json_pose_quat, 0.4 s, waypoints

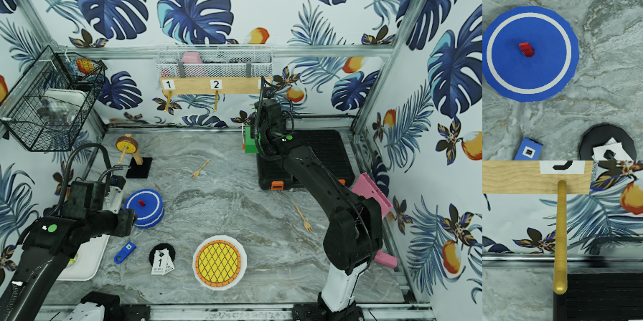R 515 -138 306, 91 0 -42, 0 -100 1, 31. L 227 265 207, 55 -10 -83, -18 -98 0, 51. Camera -127 -58 898, 63 0 -78, -1 -100 0
{"right": {"position": [0.515, -0.138, 0.306], "rotation": [0.004, 0.843, 0.002, 0.538], "gripper": 0.031}, "left": {"position": [0.227, 0.265, 0.207], "rotation": [0.026, 0.952, -0.087, 0.293], "gripper": 0.051}}

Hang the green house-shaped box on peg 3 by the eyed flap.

{"right": {"position": [0.526, -0.138, 0.304], "rotation": [0.005, 0.845, 0.003, 0.534], "gripper": 0.024}, "left": {"rotation": [0.027, 0.951, -0.087, 0.294], "gripper": 0.052}}
